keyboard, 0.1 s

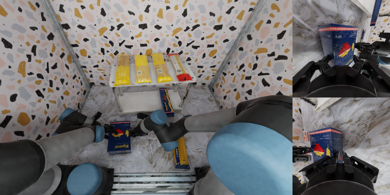R -69 742 303, -50 86 3, 87 50 4, 14. L -196 719 287, 74 67 -13, 67 -74 4, 85. Camera 794, 1 77 64, 100 -2 0

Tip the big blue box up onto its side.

R> d2 j1 L> d3 r7
